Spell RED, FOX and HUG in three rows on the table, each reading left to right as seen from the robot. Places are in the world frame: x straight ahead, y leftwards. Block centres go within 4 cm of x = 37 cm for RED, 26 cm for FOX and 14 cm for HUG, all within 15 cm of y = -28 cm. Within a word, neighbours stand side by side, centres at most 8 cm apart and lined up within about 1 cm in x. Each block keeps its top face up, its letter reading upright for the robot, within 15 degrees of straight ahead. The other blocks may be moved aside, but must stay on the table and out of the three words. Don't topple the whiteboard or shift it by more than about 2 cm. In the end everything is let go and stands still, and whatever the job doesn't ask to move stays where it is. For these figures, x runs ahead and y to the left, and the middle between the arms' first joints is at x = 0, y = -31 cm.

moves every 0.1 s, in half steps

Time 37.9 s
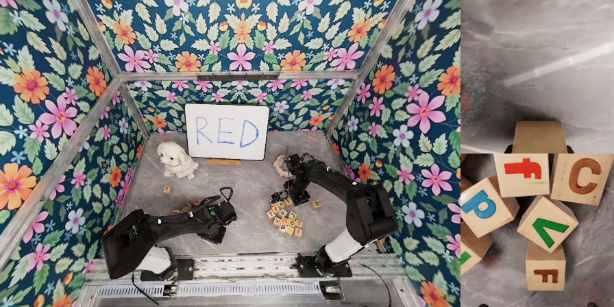C552 R569708345501600498468502595061 L478717305499600499594501466029

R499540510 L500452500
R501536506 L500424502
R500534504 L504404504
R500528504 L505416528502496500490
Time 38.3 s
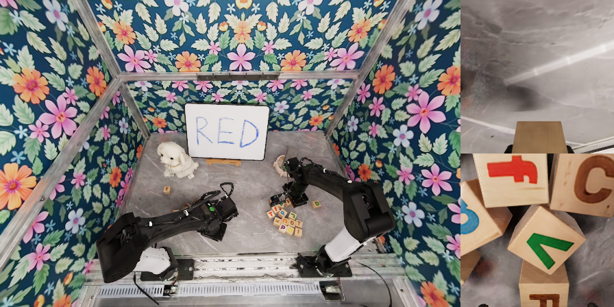C552 R569713345500600499468501595061 L480707307500600500594500466029

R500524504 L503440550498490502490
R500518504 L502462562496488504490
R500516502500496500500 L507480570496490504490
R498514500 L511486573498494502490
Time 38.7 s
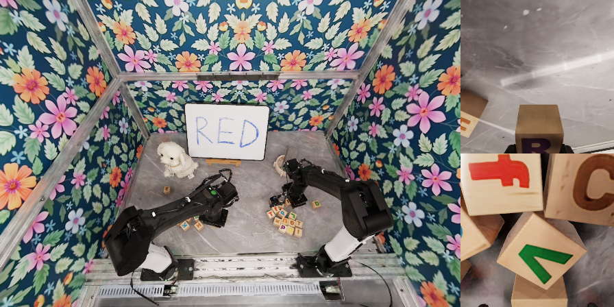C552 R569715346500600500468500595061 L481702316499600499597501475029

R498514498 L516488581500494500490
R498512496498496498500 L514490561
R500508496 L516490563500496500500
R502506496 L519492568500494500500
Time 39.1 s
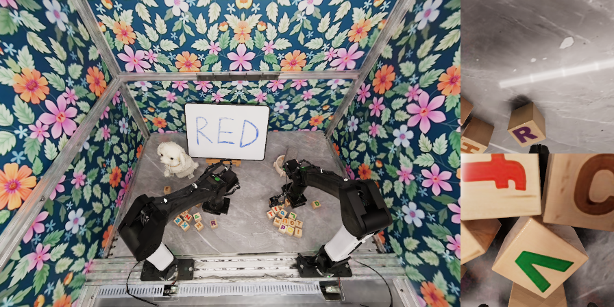C552 R569717346500600499468501595061 L483701328498600498598501481000

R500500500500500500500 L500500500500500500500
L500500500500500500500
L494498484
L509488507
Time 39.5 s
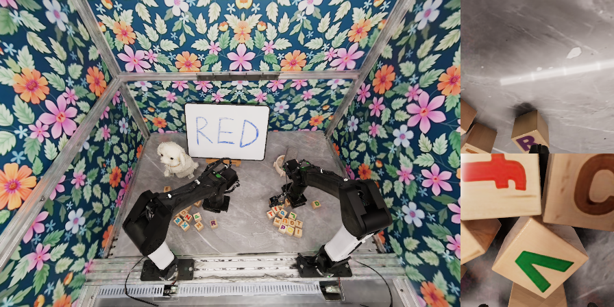C552 R569717346500600499468501595061 L482703329496600496598503482000

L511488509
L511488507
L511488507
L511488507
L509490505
